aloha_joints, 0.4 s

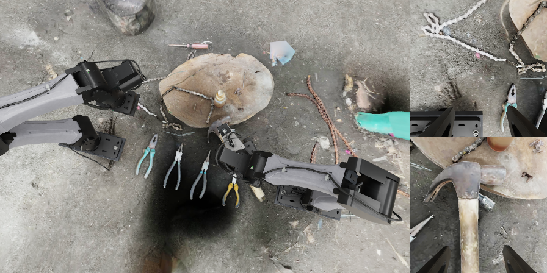R joints 84 85 40 -26 26 33, 97 -97 43, 45 23 -86, 69 -70 18, 65. L joints -45 59 44 -69 -5 -44, 129 269 109, 13 0 -99, -1 -100 0, 63. Camera -97 -49 979, 21 6 -98, 26 -97 0
[-0.779, 1.035, 0.771, -1.199, -0.083, -0.766, 0.69, 1.467, 1.488, 0.692, -0.453, 0.455, 0.572, 0.71]

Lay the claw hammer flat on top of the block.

[-0.779, 1.035, 0.771, -1.199, -0.083, -0.766, 0.70, 1.436, 1.465, 0.659, -0.292, 0.460, 0.464, 0.71]
